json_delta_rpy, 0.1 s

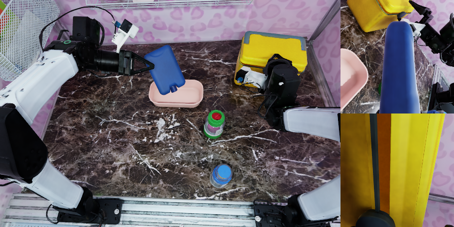R 458 -296 149, 93 -24 -27, 27 -2 96, 71. L 386 107 250, 13 -92 -36, -60 -36 71, 25. Camera -4 -8 699, 46 9 -88, 4 -100 -8

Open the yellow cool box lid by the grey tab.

{"right": {"position": {"x": -0.3, "y": 0.2, "z": 3.5}, "rotation": {"roll": -0.2, "pitch": -0.2, "yaw": 0.1}, "grip": 0.76}, "left": {"grip": 0.00}}
